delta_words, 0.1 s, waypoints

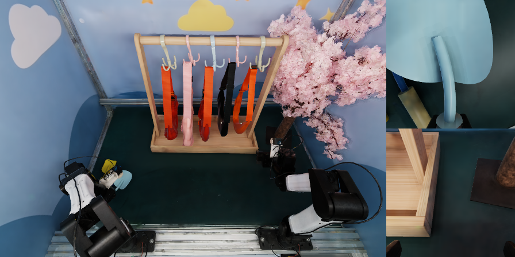R 380 800 509, 1 47 88, 100 1 -1, 96. L -346 801 292, 12 97 22, 87 0 -49, 20. Camera 870, 0 77 64, 100 -1 0

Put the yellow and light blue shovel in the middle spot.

R right 0 L right 1 away 1 tipaway 1 cw 1 close 20
